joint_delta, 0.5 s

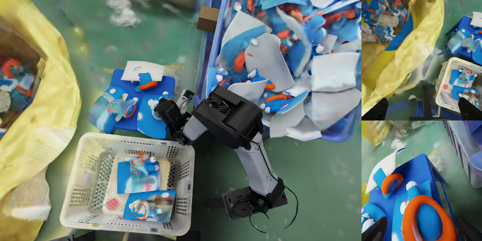R joints 34 136 52 37 31 64, 421 -155 490, 78 -10 -62, -47 -75 -47, 94. L joints 14 77 97 -84 6 10, 274 380 877, 44 0 -90, 3 -100 1, 95. Camera 53 -8 1300, 34 -19 -92, -24 -96 11

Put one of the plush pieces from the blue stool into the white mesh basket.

R502513499508489499501
